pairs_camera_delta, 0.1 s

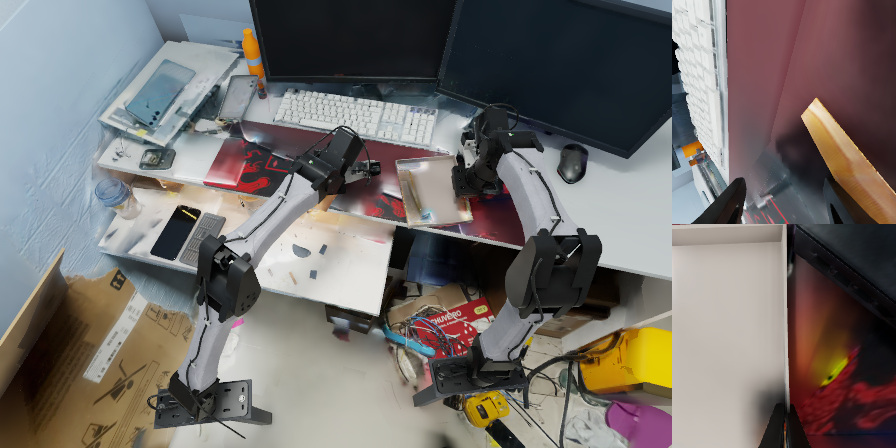R 309 -78 916, -1 24 97, 100 -7 3, 2. L -15 -137 943, -2 -26 97, 9 96 26, 58. Camera 936, -2 -49 -87

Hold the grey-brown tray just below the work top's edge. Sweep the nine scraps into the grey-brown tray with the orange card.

R: position x=+1 y=-3 z=+2 rotation rx=+0.9 ry=-0.1 rz=-0.2 grip=-2 | L: position x=-1 y=+48 z=+0 rotation rx=-9.3 ry=-3.7 rz=-3.1 grip=+1
